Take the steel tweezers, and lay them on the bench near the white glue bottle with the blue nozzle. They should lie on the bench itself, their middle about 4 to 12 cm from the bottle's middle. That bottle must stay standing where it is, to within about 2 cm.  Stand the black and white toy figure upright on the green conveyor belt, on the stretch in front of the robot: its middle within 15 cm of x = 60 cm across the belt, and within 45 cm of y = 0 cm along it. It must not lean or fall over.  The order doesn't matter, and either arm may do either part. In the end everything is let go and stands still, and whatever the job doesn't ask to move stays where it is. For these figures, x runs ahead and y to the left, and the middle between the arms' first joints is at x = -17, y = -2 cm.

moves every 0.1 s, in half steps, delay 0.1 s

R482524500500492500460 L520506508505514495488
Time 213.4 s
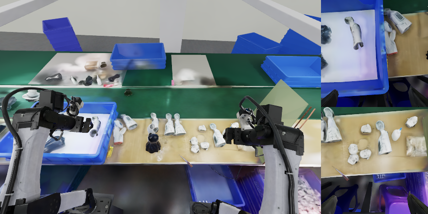C548 R582637327503588547600499494092 L405636342503587549600501492092

R463548498500482500460 L540514513510528490488
R464540494500484500471 L540512511510526490494
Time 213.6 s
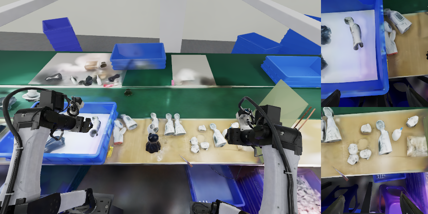C548 R581640328503589546600499496062 L406637343504587549600501490083

R459536491504480499489 L548504505511530487500
R452540495508476500495 L555496506515534486500
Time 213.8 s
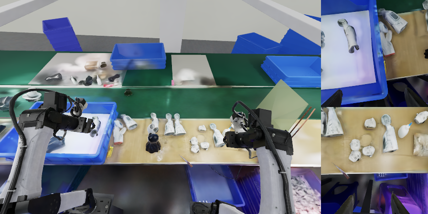C548 R579644327500589545600500500045 L408640345509587549599499485081

R445552492504472501500 L559498505515536486500
R440556491502470501500 L563500506515538484500
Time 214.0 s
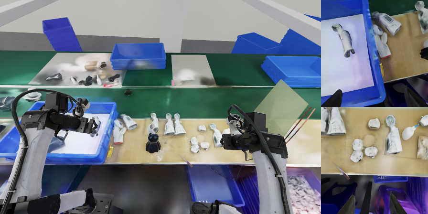C548 R575649327499589546600499505043 L411641346514585551597497478081

R437558494504470501500 L563502508515538484500
R437556494505470503500 L563500506517538484500
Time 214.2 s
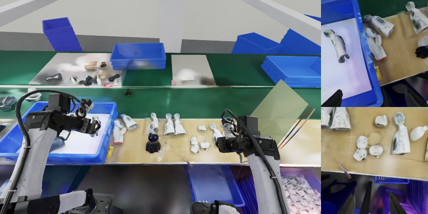C548 R571654327495589546599499512043 L415642347521583551595495470081

R439556492505470503500 L565500506517538484500
R439558492505470503500 L566498503516540482500
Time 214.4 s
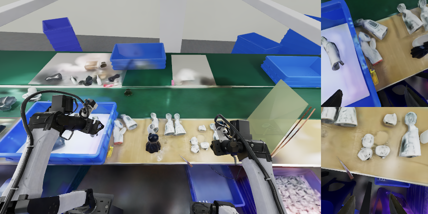C548 R566662327491589546598499521043 L419644349529580552592492461081

R439556492503470503500 L566498503514540482500
R439556492503470503500 L568498503514540482500
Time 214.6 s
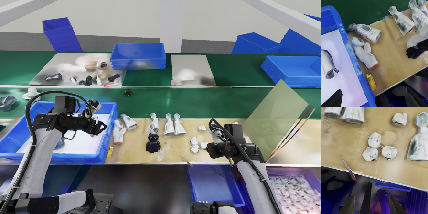C548 R562666327489588545596499526043 L422645350534578552589491455081

R439558492503470503500 L571500506516540482500
R440558489503470503500 L569506507514538482500
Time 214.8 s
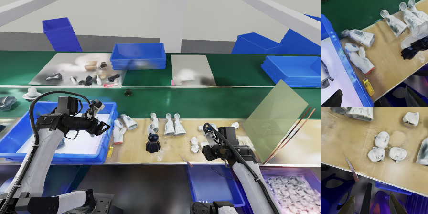C548 R558671327485588544594499533043 L427645351541575551584490447081

R442558491503472503500 L569508507512538483500
R442560491503472503500 L572510508510540483500
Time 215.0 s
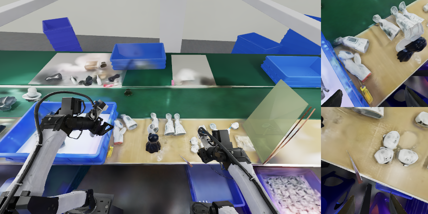C548 R554677326482588543592499540043 L431646352548572551579490440081

R447554492501476504500 L567512507509538484500
R451558491501478504500 L576516507510542481500
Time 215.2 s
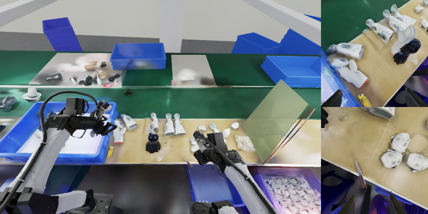C548 R549682326479588543589498546043 L436647354554569548573489433081

R453564492499480502500 L586516509513548478500
R462560488497484503500 L595518511513552478500
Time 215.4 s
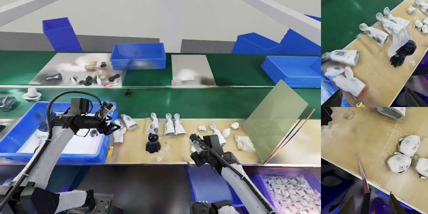C548 R546687326477587543587498550043 L441649356561566545566490426081

R471552488497488503500 L598520508513552476500
R480528492499492502500 L572510500510540481500
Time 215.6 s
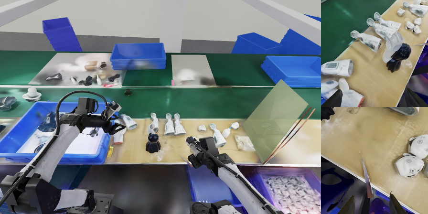C548 R544692326476587542585498553043 L448651358568561540557490418081

R484512493499494502500 L569508498508538482500
R489502496 L577506505512542481500
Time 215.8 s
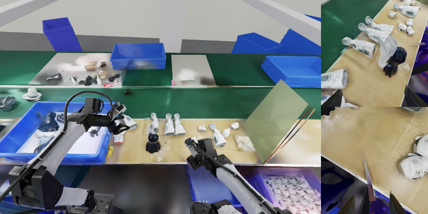C548 R543695325475588541584498555043 L453653359574558534548490413081

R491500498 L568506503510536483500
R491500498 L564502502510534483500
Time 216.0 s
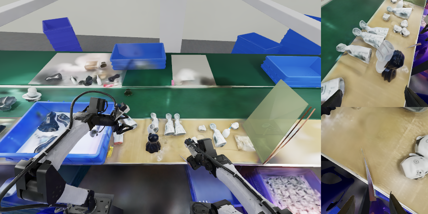C548 R542695325475588541584499555043 L459656360578555529540490409081

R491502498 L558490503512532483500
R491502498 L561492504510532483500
